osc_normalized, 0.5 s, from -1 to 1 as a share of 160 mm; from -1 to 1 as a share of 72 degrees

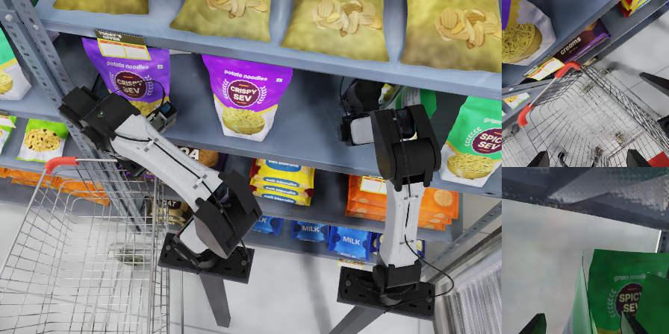R 513 -134 244, 86 -43 29, -48 -86 14, 57. L 133 364 216, 35 4 -94, -53 -82 -23, 60. Camera -294 43 1095, 45 9 -89, 20 -98 0

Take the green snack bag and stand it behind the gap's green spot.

[0.001, 0.000, 0.005, 0.002, -0.002, 0.000, -0.33, 0.000, 0.000, 0.000, 0.000, 0.000, 0.000, -0.30]
